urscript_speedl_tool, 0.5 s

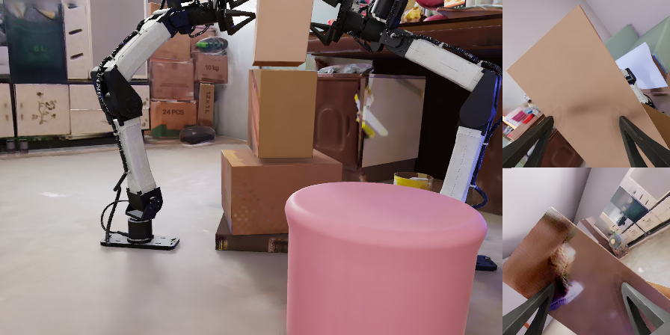R 164 -186 1197, -89 -34 31, -4 71 70, 94. L -7 -193 1195, 98 -17 -9, 5 67 -74, 90. Camera 439, 0 20 98, 100 -2 0

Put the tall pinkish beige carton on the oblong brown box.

speedl(in_tool([0.003, -0.002, -0.003, 0.00, 0.01, -0.01]), a=5) # right
rq_move(2) # right
speedl(in_tool([0.000, 0.000, -0.001, 0.00, 0.01, 0.01]), a=5) # left
rq_move(11) # left
